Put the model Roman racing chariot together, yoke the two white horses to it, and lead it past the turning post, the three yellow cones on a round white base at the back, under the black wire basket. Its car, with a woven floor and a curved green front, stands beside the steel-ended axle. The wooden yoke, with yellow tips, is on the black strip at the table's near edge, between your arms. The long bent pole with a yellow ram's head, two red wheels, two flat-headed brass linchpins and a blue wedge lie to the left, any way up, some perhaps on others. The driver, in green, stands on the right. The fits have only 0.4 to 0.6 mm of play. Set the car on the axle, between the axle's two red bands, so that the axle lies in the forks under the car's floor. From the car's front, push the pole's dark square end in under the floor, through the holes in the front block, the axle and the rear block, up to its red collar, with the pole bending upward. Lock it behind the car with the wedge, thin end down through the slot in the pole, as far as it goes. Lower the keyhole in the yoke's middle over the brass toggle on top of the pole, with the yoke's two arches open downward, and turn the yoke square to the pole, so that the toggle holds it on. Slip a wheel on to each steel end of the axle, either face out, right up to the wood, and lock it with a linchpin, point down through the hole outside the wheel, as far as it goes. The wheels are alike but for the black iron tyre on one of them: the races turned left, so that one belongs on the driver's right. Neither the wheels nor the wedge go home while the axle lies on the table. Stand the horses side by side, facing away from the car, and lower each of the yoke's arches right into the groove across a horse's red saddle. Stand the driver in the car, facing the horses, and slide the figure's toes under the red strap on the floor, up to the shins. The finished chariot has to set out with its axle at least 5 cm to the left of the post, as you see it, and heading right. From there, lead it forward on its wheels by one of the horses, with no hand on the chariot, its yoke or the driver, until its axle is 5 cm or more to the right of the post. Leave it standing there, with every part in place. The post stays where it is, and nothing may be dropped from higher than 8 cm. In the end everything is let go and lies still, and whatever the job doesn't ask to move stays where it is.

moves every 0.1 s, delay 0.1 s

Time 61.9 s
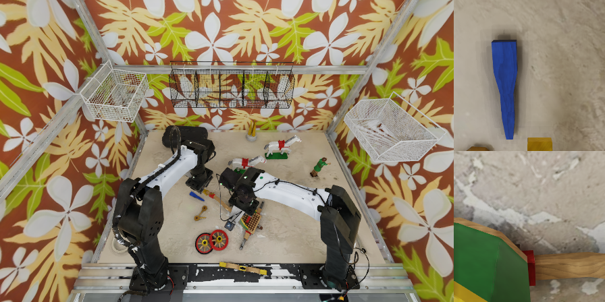C551 R517688318496600499417497556004 L476679339503600495557503582036

R500466489 L477448464505547497510
R488465475500501500497 L481455461507550496512
R476468460 L485466459506551497507
R472474446500498500497 L492479462505550498510
R474476443500498499497 L496485466506550498507
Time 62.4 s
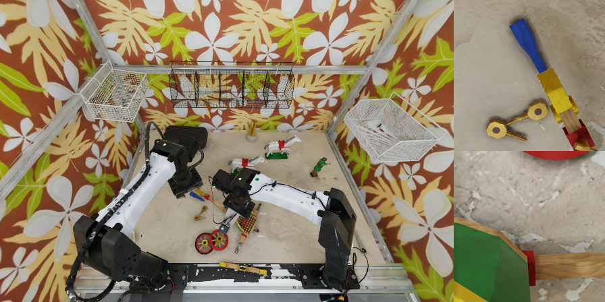C551 R510682311496600499416497555004 L468661326508600503589492544054

R484472449500496499497 L500491469507549498509
R490467455501493500497 L502493471509549498506
R514461476501490501497 L506497474510549498509
R534459494501487502497 L509499477511549498506
R552459515501488502497 L511504479511549498508
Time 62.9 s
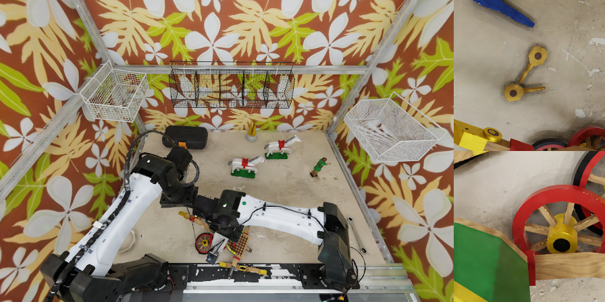C551 R502679293497600497411499546004 L467657313513599505599487489068

R561458528502490503497 L512506482512548498505
R559462531502491504497 L515510484513548497508
R556469528502492503497 L518511487514548497505
R543474517501494502497 L522514489514547496507
R532476508501497502497 L524515492514547495505
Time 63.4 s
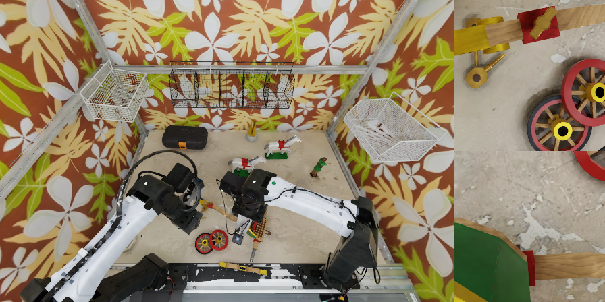C551 R521672306497600498409498542004 L469662301518598505577489437080

R520477499501497502497 L527519494514546494507
R514479493501496503497 L529520494515546494505
R512479492501497503497 L530521495514543494506
R511479492501497503497 L530521496513539493500
R510478492502498503497 L524521501510527494500
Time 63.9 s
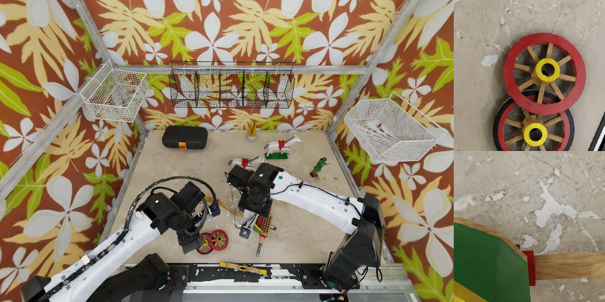C551 R525672309497600497409499541004 L476672294523597502532495405091

R510478493502498503497 L519521505508516494500
R509480493501498503497 L515521509507507494500
R507486495 L513522510506503494500
R504494497 L513522510506502494500
L513522510505502494500
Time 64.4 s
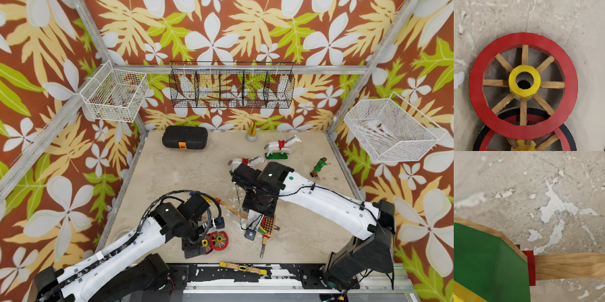C551 R527666307495600498408496539004 L478684292524597501518497402092

R499500502 L510519507504502496500
R498500502 L507516503502502498500
R498500502 L507509504502502498500
R498500502 L507504505502502498500
R498500502 L508500506503502497500
